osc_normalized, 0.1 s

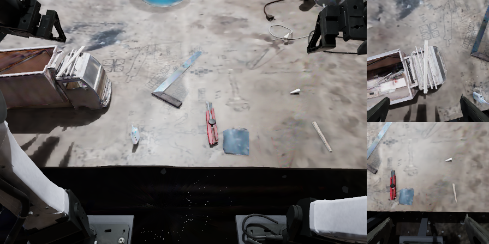R 276 -273 310, 46 1 -89, -1 -100 -2, 92. L 394 337 259, 47 -12 -87, -23 -97 1, 91. Camera -73 12 557, 59 0 -81, 0 -100 0

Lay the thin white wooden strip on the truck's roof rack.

done
